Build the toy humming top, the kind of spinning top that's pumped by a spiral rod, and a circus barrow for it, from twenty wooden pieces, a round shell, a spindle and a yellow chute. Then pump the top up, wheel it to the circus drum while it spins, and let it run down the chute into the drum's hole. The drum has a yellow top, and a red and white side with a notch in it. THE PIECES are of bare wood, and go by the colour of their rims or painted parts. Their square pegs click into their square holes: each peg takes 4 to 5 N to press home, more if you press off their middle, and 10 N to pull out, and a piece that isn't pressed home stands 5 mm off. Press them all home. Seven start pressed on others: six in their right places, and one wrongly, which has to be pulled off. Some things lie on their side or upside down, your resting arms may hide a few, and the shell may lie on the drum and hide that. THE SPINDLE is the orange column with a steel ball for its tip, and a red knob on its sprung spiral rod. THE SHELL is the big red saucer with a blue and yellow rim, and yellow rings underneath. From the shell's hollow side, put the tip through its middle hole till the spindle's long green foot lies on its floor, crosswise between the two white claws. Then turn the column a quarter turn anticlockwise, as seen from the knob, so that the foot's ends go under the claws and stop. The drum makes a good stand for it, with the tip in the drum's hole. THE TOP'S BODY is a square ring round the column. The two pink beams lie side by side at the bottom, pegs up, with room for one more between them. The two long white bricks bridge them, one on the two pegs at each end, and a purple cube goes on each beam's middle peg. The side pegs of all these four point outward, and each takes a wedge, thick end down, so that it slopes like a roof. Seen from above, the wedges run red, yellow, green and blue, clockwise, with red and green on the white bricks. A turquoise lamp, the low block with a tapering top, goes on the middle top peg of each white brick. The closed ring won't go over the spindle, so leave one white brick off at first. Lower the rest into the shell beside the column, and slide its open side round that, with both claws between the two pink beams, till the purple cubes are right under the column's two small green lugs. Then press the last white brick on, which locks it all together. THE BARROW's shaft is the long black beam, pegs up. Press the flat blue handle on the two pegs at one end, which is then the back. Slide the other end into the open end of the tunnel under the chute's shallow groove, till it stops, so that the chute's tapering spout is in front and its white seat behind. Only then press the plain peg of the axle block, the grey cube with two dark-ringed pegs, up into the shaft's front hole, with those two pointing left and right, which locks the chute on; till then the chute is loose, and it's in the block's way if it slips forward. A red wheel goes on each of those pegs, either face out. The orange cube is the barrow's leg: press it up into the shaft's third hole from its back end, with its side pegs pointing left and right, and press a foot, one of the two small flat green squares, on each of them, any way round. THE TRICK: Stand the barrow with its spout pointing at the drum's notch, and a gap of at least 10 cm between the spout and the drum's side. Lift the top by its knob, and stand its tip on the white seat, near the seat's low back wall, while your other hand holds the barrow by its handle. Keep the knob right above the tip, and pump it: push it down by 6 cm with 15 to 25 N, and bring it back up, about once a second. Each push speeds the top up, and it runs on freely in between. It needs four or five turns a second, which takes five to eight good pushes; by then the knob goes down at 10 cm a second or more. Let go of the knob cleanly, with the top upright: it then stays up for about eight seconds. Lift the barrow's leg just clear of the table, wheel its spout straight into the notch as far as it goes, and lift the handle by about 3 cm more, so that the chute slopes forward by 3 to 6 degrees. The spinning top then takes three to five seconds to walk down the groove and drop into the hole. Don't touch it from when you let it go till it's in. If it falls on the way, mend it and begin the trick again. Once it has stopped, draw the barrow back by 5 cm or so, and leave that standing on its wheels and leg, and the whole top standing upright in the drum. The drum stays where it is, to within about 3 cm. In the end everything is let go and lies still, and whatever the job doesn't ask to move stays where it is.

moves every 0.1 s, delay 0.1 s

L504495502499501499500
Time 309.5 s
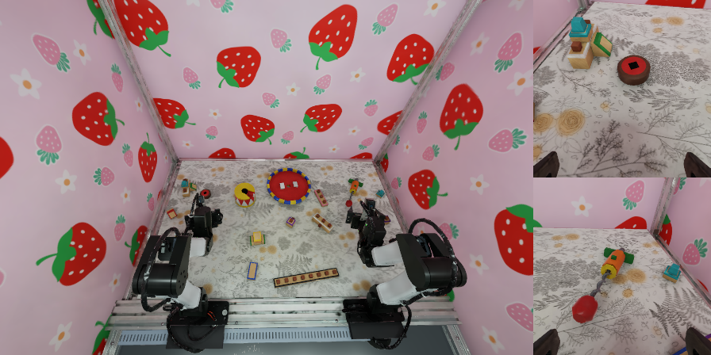C551 R605702372526526593596485477093 L432712372472551582596507528093

L509490504497502498500
L523488509493504494460
L535482516491506491460
L543486514488507489476
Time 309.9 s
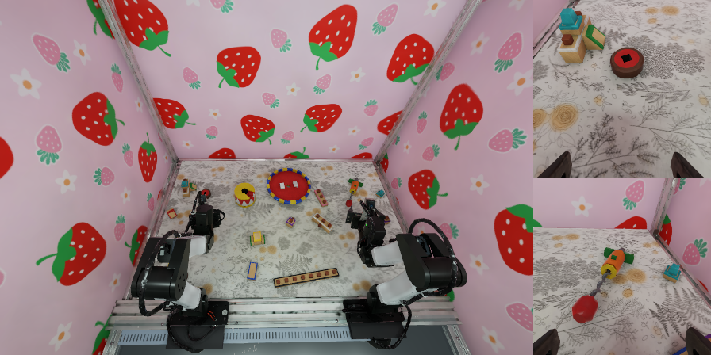C551 R605702372526526593596485477093 L437710374478557579597505524054

L545496505483507488500
L534503497484505490500
L534506492482504491500
L536508489480503491500
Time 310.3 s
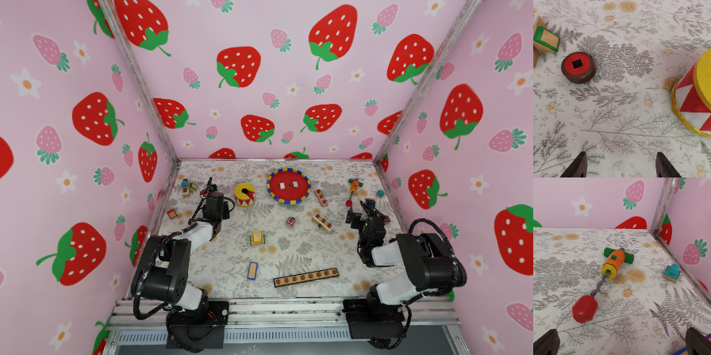C551 R605702372526526593596485477093 L449708377489567574599499516051

L533506491483503493500
L534504488482502493500
L534505483479502493500
L530504484482501494500
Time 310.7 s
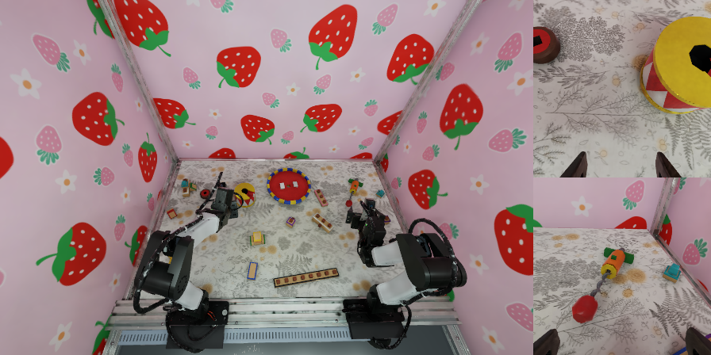C551 R605702372526526593596485477093 L460708375497578563599495511051

L532502480481501495500
L532502474479500496500
L528501476480500497500
L527499473480500498500
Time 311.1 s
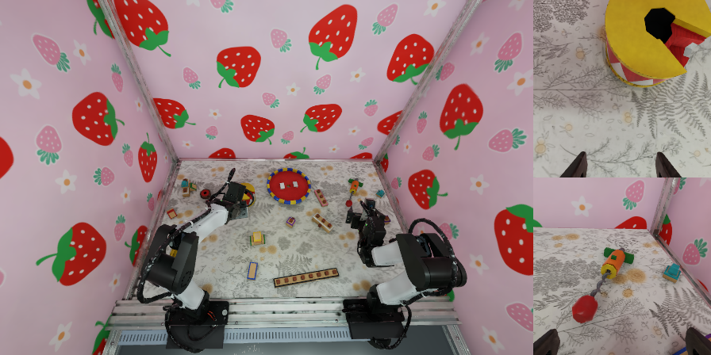C551 R605702372526526593596485477093 L473708370504588547599491508051

L526499467478499499500
L523499468479499500500
L523497464478499501500
L519497461478498502500
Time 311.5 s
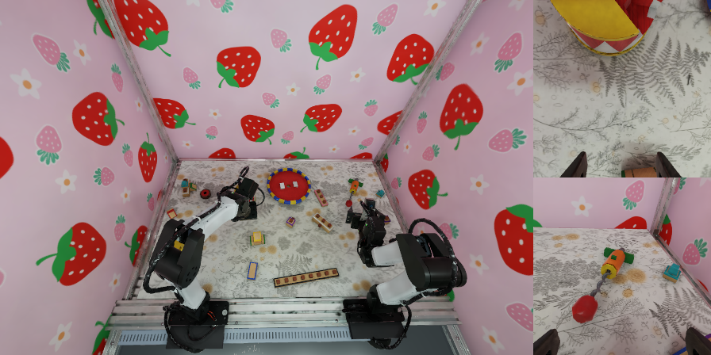C551 R605702372526526593596485477093 L482706364507594532599490508051

L517497461479497503500
L514498462480497503500
L509499465482497504500
L505499469484497505500
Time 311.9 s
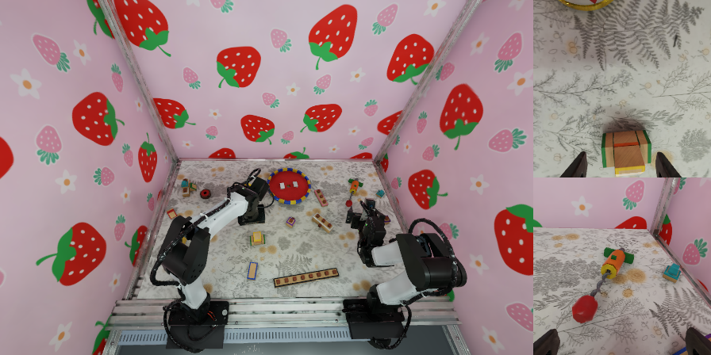C551 R605702372526526593596485477093 L489705355506598517599493509051

L504499473486497505500
L502499477488497504500
L500499482490497503500
L498501484492498503500
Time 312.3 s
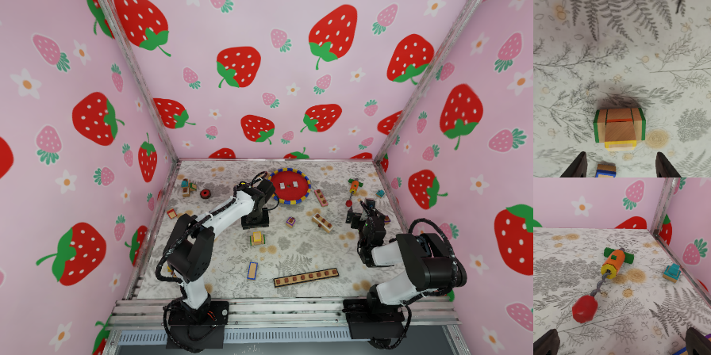C551 R605702372526526593596485477093 L491705350504600508599495510051

L499503486493498503500
L500504486493498504500
L500506486492498504500
L499506487493498504500
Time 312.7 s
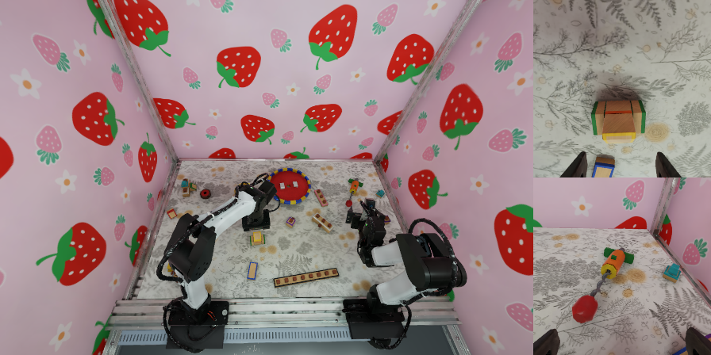C551 R605702372526526593596485477093 L492706347503600505599497511051

L498503489494498503500
L498500491495499503500
L497500492496499503500
L497500493496499503500
